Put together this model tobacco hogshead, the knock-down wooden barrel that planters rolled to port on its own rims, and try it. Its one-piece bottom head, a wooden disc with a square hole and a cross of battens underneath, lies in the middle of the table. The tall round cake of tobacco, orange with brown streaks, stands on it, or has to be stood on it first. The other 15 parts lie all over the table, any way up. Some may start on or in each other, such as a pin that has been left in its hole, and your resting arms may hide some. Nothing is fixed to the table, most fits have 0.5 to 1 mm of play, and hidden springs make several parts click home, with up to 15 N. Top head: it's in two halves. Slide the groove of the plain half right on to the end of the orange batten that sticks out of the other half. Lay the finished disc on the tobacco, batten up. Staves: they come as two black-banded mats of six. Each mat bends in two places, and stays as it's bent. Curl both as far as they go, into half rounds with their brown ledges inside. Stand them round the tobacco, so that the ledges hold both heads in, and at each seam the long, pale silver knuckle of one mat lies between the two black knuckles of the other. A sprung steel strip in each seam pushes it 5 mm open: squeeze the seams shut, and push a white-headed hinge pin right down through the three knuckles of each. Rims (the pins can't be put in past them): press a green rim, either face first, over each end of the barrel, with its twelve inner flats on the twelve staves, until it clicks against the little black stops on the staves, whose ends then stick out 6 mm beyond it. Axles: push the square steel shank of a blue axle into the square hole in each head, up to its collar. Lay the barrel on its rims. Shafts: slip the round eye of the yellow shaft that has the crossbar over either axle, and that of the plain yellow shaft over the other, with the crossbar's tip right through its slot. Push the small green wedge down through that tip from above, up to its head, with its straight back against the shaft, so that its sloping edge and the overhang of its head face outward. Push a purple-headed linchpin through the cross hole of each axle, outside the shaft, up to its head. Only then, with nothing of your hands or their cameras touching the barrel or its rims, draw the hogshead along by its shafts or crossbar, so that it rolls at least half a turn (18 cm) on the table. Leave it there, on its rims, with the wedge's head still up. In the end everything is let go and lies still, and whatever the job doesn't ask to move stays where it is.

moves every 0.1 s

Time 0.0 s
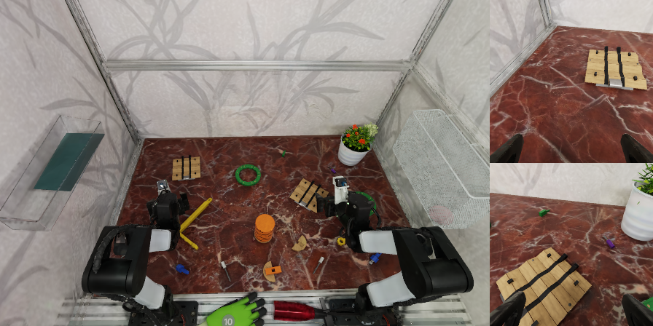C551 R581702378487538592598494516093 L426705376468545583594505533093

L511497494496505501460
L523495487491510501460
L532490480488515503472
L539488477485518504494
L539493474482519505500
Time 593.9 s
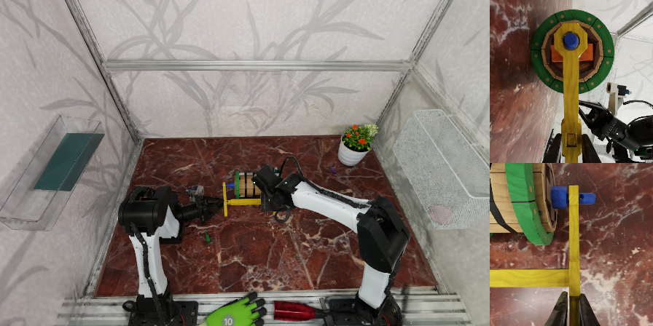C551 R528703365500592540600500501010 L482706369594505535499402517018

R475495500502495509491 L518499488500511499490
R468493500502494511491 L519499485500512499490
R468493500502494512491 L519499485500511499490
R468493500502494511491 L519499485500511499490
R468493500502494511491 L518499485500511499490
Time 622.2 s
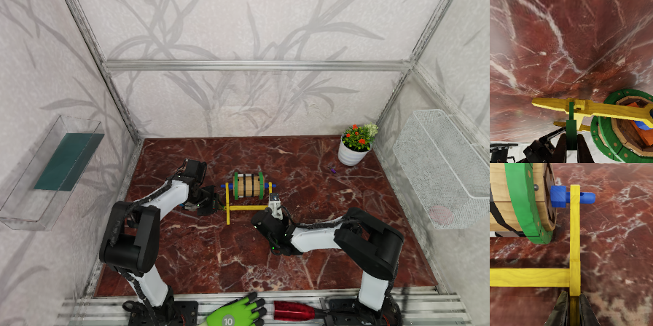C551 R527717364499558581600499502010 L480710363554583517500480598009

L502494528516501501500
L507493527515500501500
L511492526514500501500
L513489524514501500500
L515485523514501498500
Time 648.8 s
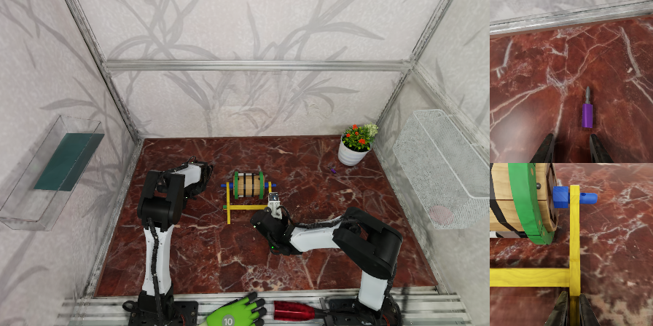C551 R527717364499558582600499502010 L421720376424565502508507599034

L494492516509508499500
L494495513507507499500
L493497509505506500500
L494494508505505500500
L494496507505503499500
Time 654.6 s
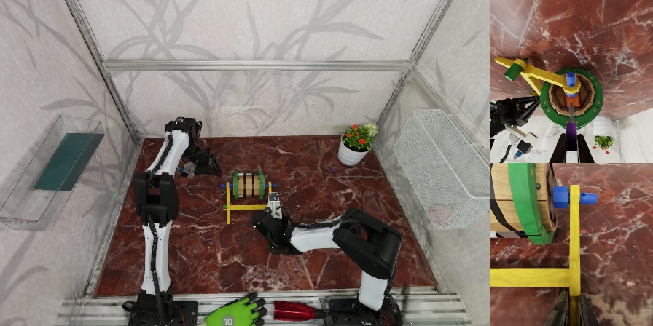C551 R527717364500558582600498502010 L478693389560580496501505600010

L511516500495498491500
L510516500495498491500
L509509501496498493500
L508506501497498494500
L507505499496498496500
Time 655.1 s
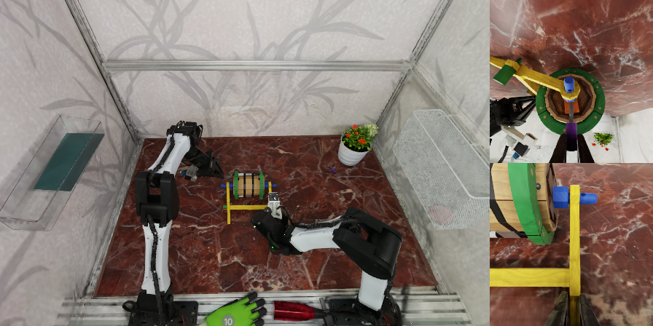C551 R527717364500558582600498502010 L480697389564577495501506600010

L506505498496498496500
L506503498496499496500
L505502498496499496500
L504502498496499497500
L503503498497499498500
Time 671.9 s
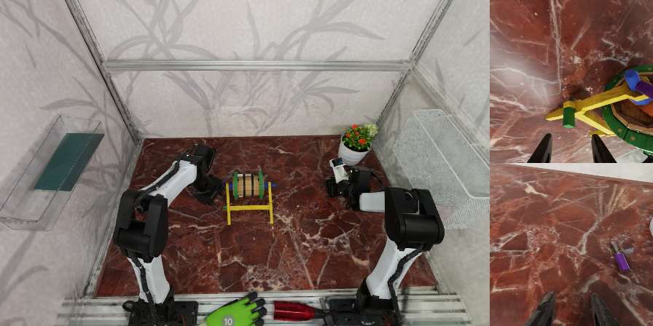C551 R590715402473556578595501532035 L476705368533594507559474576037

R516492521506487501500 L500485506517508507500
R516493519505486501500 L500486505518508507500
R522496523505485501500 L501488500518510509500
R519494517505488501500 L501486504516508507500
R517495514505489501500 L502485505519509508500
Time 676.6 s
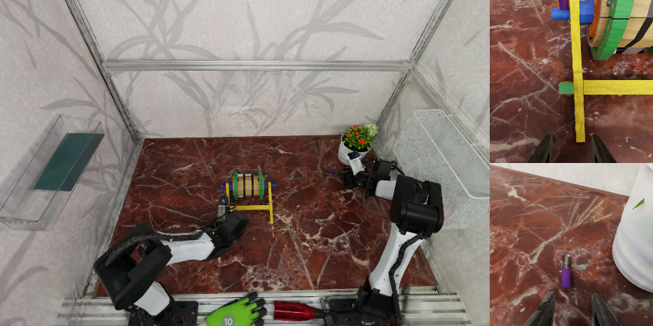C551 R604716413460552576589500546035 L483715357499571571600499502037

R487508502 L510508512495496499500
R490507503 L506509508496498498500
R493506504 L503510506496498499500
R494507506 L503510506497499499500
R494504506 L504509506
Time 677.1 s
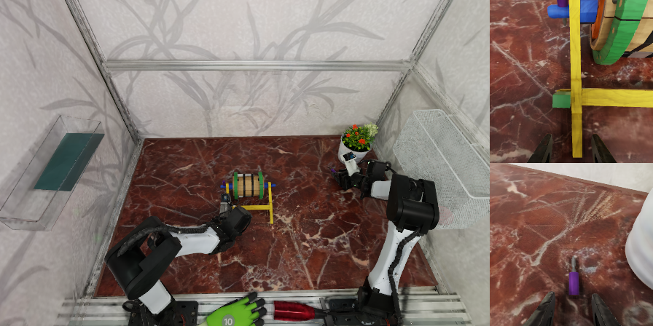C551 R601720413460553575589501546035 L484717359496573569600500505037

R494501508 L506508508
R495498511 L507507510499500497500
R495497510 L507506509
R496497508 L508503507
R497498505 L508501506
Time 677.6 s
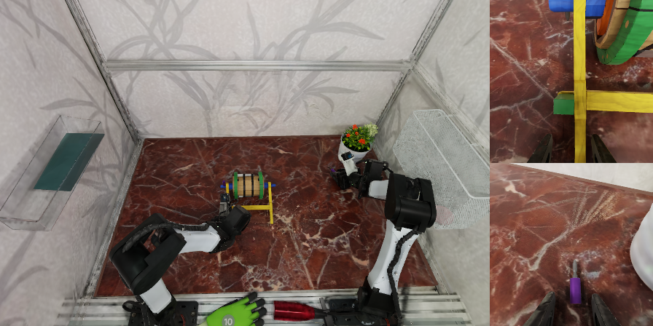C551 R600721415460552575589500546035 L483719360496573568600500506037

R497497504 L508501505
R497497504 L508501505
R497497504501499500495 L508501505499501498495
R498498504501499500495 L506501504500501498495
R499498503501499500490 L503501502500501499490
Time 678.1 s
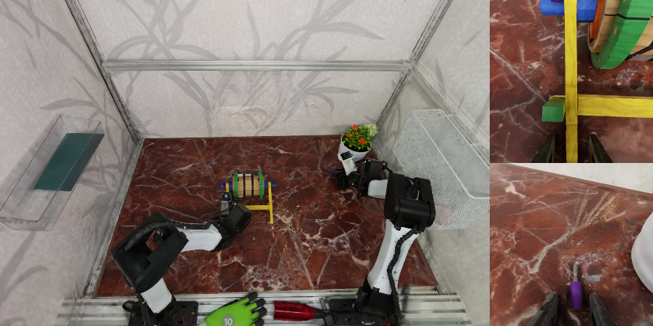C551 R600721416460552575588500547029 L485719361498573568600498505031

R500498501501499500490 L501501501500500500490
R499498500500499500490 L500502500500500500490
R499498500500499500490 L500502500499500500490
R499498500500499500490 L500500500500500500490
R499499499500499500492 L500499500500500500491
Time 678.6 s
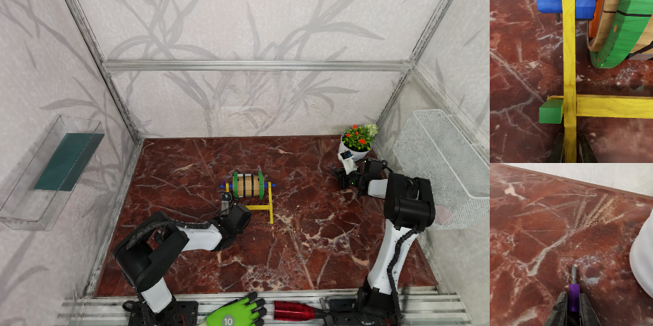C551 R600720416460552576588500547011 L485720362498573568600498505013

R499500499500499500495 L500499500500500500493
R499500499500499500495 L500499500500500500494
R499500499500500500495 L500499500500500500495
R499500499500499500495 L500499500500500500495
R499500499500499500505 L500499500500500500495
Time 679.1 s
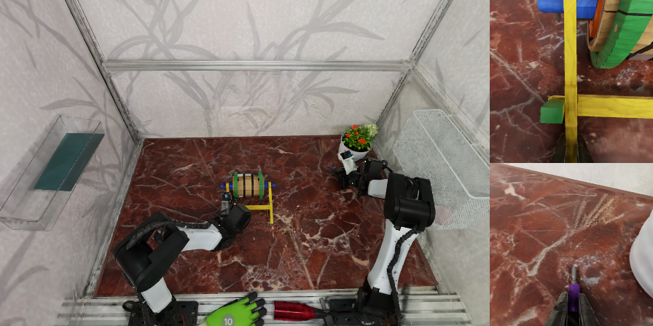C551 R600720416460552576588500547010 L485720362498573568600498505009

L500499500500500500505
hold
hold
hold
hold
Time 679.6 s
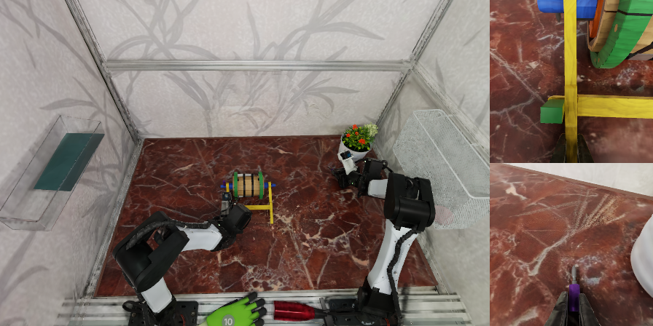C551 R600720416460552575588500547010 L485720362498573568600498505010

R498489498498501502500
R496478498496502504500
R491470495491504510500
R487462494487506514500
R481459494485508517500
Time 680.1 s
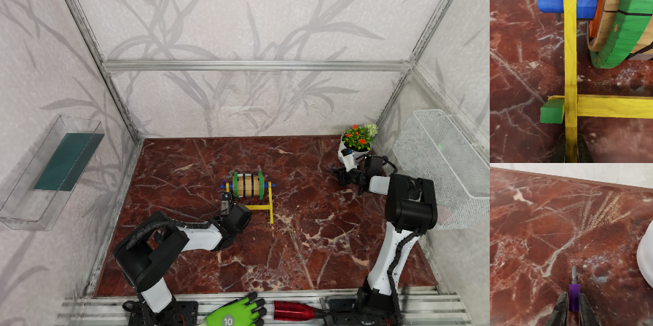C551 R597715415457556571589511545010 L485720362498573568600498505010

R477463492484509519500
R473473487481510520500
R471480484479510520500
R471482484479511519500
R471480486480512518500
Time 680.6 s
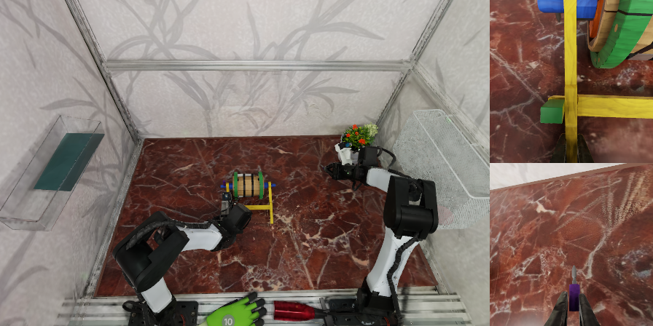C551 R586709410451562561587539530010 L485720362498573568600498505010

R471478487480512517500
R472478487480513516500
R473478487479514515500
R473479486479514514500
R473480486479515512500
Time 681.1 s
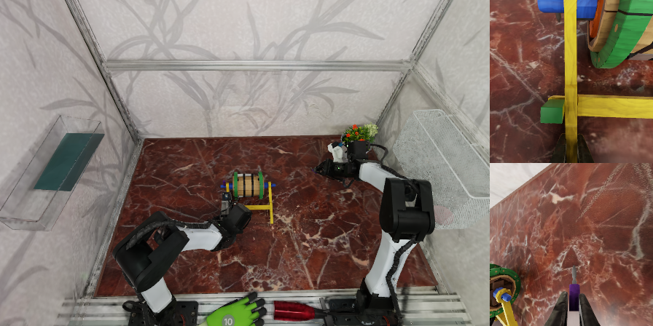C551 R573706405445567550580560507010 L485720362498573568600498505010

R474480486478515511500
R475481486478516510500
R476480487478517509500
R476482486477517508500
R475482485477518507500
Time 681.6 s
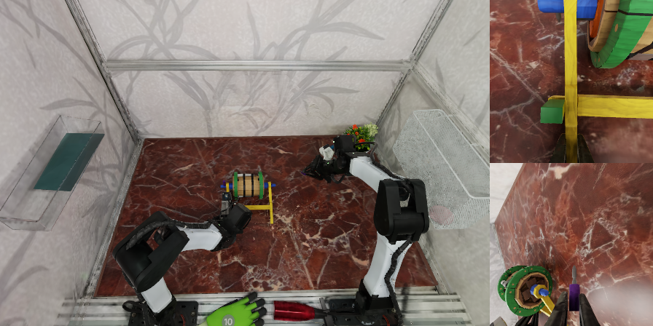C551 R560702400442572537570568478010 L485720362498573568600498505010

R475482485477518505500
R476484484476518505500
R477484485476518504500
R477487485476519503500
R477491484475519501500
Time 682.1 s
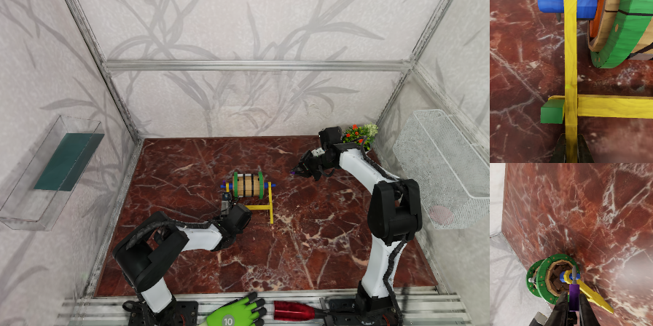C551 R548694395441576527559564450010 L485720362498574568600498505010

R476496482473519500500
R476499483472519499500
R477503483472519498500
R488507486478516497500
R490510487480515496500
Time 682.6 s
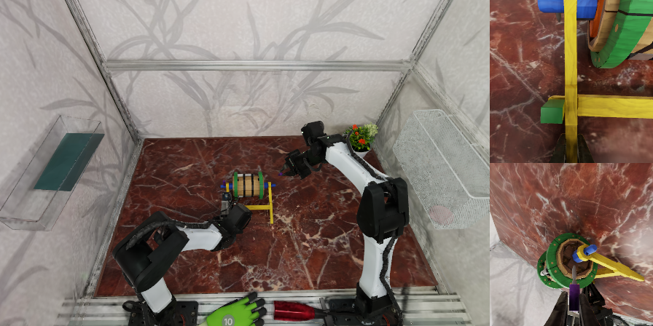C551 R536691389442580515547548426010 L485720362498574568600498505010

R492511490481514496500
R490510493483513496500
R492509494487511496500
R497512495489509495500
R500514498491508495500
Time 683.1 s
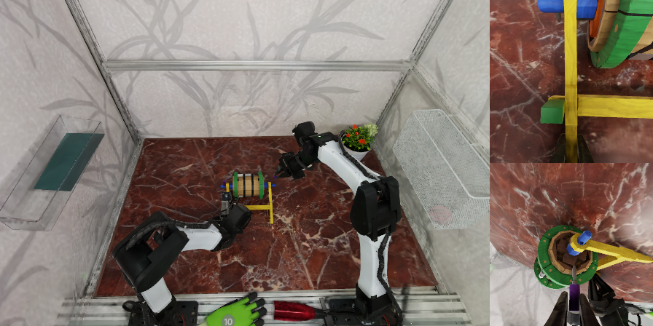C551 R531692387444582509540536415010 L485720362498574568600498505010

R501516501492507495500
R501517500493507495500
R501516500493506496500
R500514500494506496500
R501513501495505496500
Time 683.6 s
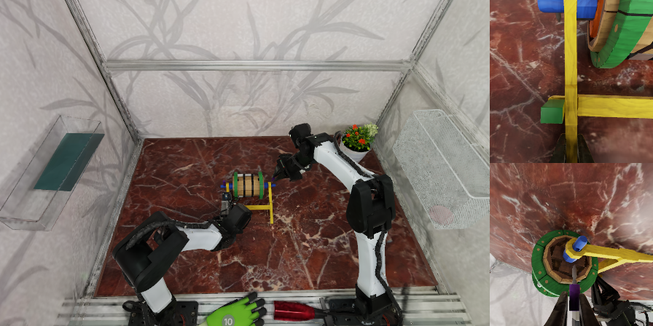C551 R529696387445583506536529411010 L485720362498574568600498505010

R502510501496504496500
R503508501498503496500
R504506501498502496500
R504507500498502496500
R504507500498502496500
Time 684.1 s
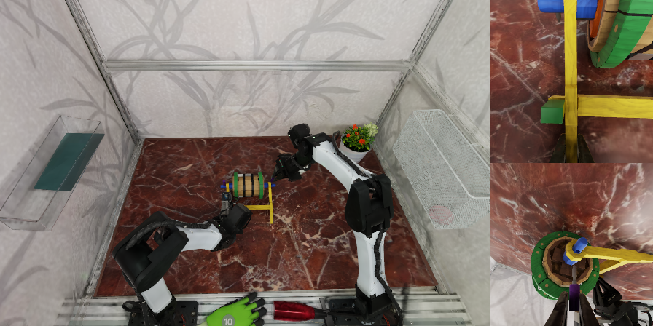C551 R529696387446584505535528410010 L485720362498574568600498505010

R504507499498502496500
R503505499499501497500
R502503500
hold
hold
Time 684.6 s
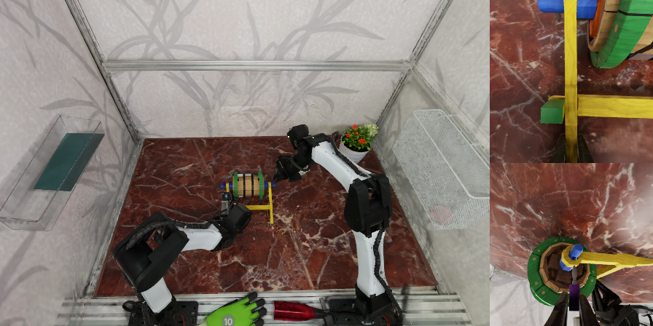C551 R530698387449586505534526410010 L485720362498574568600498505010

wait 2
R501502502 L498500500500501501500
R502504503500501501500 L496500500500502501500
R502504503 L496500499
R502502503 L495501499500503501500
R501502503 L493502498500504502500
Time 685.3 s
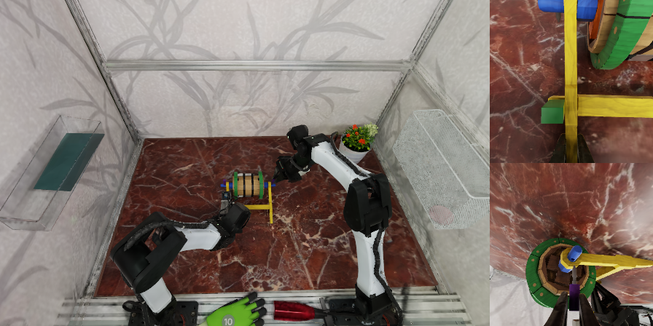C551 R530699387449586505534525410010 L484719362499573568600498504010

R501502503 L494502498500504502500
R501502503 L496502498
R501502503 L498503498
R501502502 L500503498
L500503498
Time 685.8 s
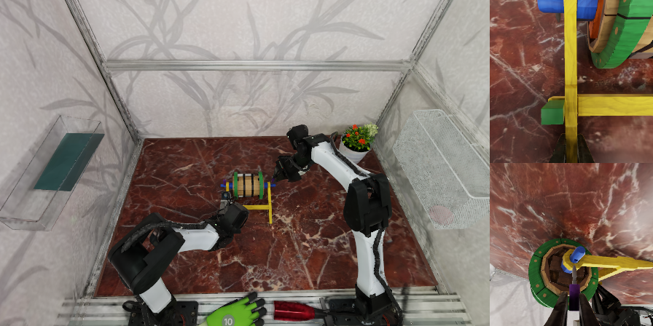C551 R530699388448586506534527410010 L484719362499574568600500501010

R501502499 L500503498
R501502499 L499503498
R501502498 L499503499
L499503499
L499503499
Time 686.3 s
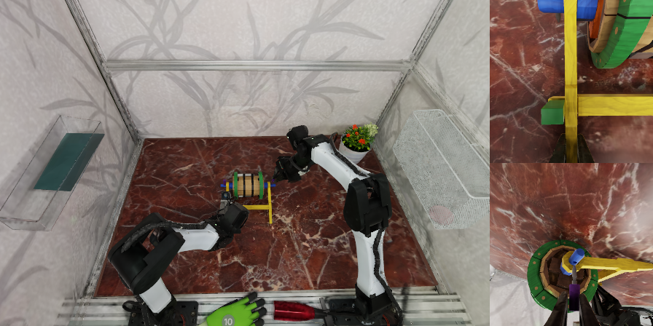C551 R530699387449586505534526410010 L484719362499574568600500501010

L499503499
L499502499
L499502499
L499502499
L499502499
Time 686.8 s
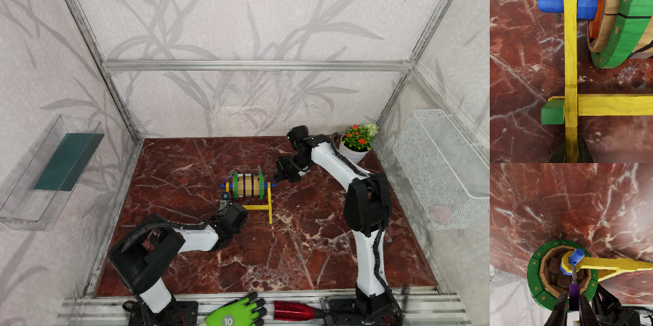C551 R530699387448585505534526410010 L484719362500573568600499501010

hold
hold
L499501499
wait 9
R501499502492500501500
R502500504484499503500
R502500504485499503500
R503503497488499502500
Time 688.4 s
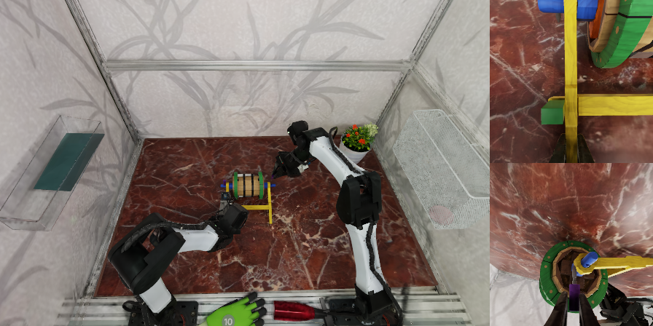C551 R530699391446584499532519407010 L484719362500573568600499501010

R502502486491498500500
R498497490496498500500
R497497495
R497497497
R498497499
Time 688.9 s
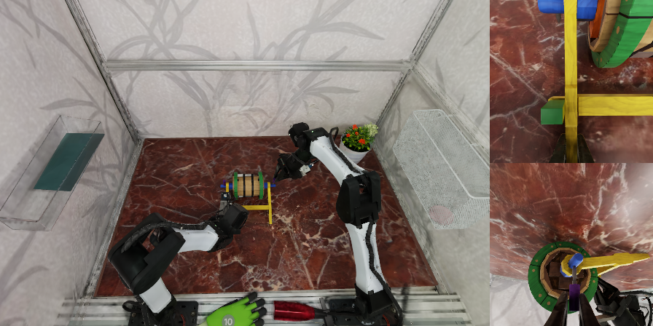C551 R531700389446584494532513406010 L484719361500573568600500501010

R499498500
hold
R499502499
R499503499
R499503499
R499503500
R499502500
R499502500
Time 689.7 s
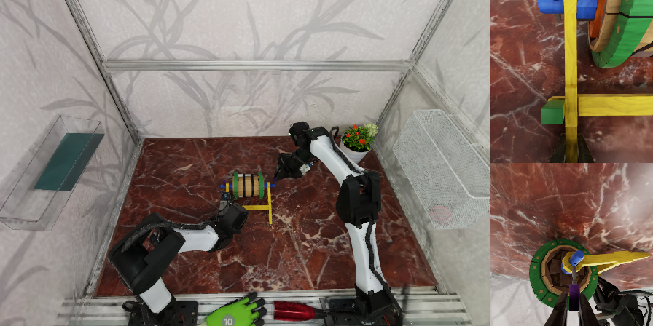C551 R531699389446584494533514407010 L484719361500573568600500501010

hold
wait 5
R498500499
R496500497500499500500
R497500497
R498500498
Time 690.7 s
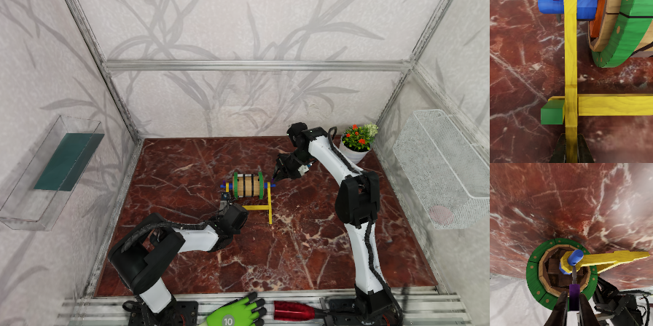C551 R530699388446584493534514407010 L484719361500573568600500501010

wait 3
R503499501
R506498502
R505498502
R504498502
R503499501
R503499501
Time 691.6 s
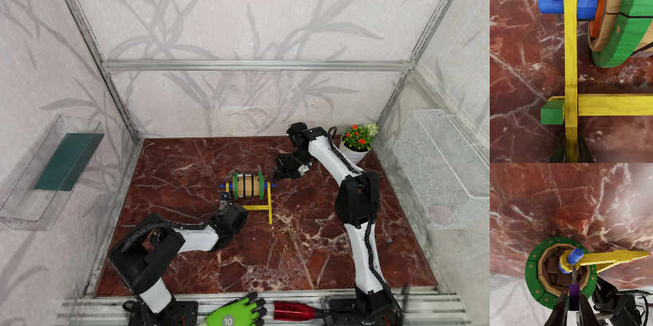C551 R530699388446584492535514407010 L484719361500573568600500501010

R503499501
R503499501
R503499502
R503499502
R502500502
hold
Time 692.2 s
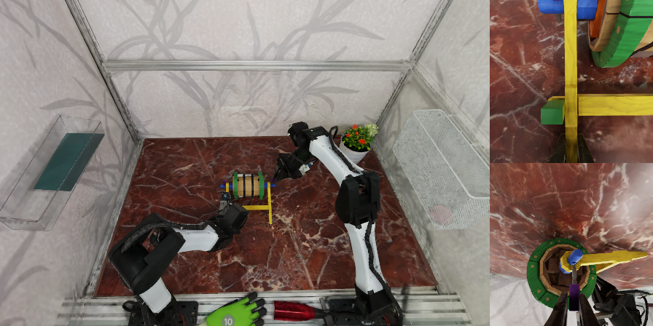C551 R531699388446584493534514407010 L484719361500573568600500501010

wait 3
R498501499
R496503499
R495505499
R495506499
R498508500
R501509500
R501509499
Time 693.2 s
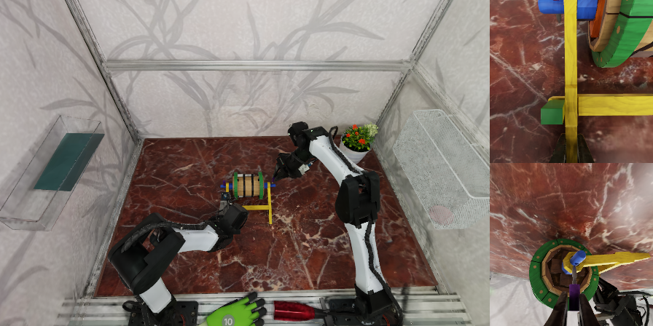C551 R530699389446584494534515407010 L484719361500573568600500501010

R499508498
R499508498
R499508498
R499507498
R499507498
R499506498
R499504499
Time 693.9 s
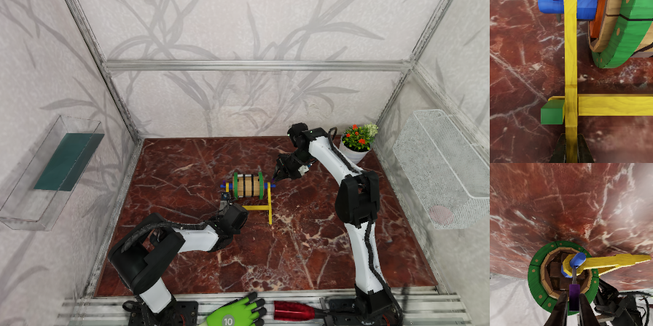C551 R530700389445583493534515407010 L484719361500573568600500501010

R500503499
R501503499
R501503499
R502503499
R502503499
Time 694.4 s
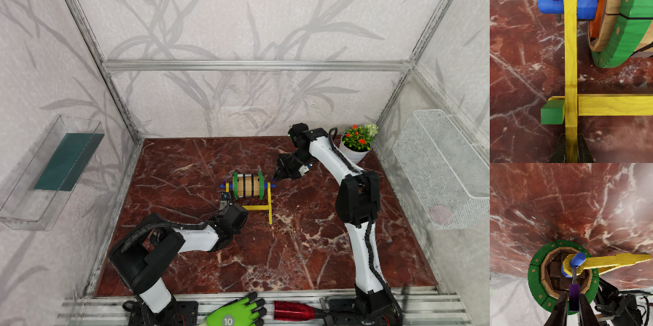C551 R530700389444583493534515407010 L484719361500573568600500501010

R502503499
R501503499
R501503499
R502502498500500498500
R501502498500500499500
R500504497
R498506497
